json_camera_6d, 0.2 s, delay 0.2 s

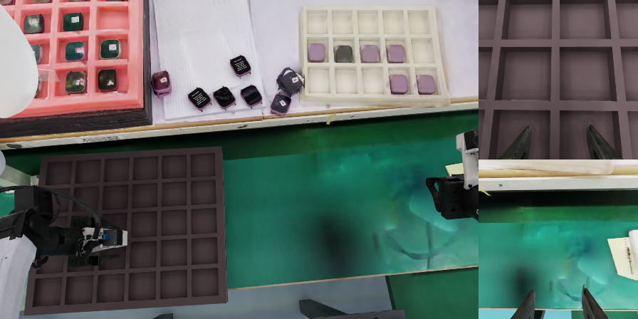R 378 40 669, -6 -28 96, 100 -9 4, 44. L -284 188 819, 57 21 79, 6 95 -29, 53. Camera 949, 0 -30 -95
{"right": {"position": [0.378, 0.040, 0.669], "rotation": [-0.073, -0.955, -0.287, 0.995, -0.087, 0.038], "gripper": 0.044}, "left": {"position": [-0.284, 0.188, 0.819], "rotation": [0.817, -0.216, -0.535, 0.062, 0.955, -0.291], "gripper": 0.053}}

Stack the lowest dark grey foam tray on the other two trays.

{"right": {"position": [0.378, 0.040, 0.669], "rotation": [-0.073, -0.955, -0.287, 0.996, -0.087, 0.037], "gripper": 0.043}, "left": {"position": [-0.278, 0.169, 0.741], "rotation": [0.853, -0.011, -0.522, 0.039, 0.998, 0.042], "gripper": 0.054}}
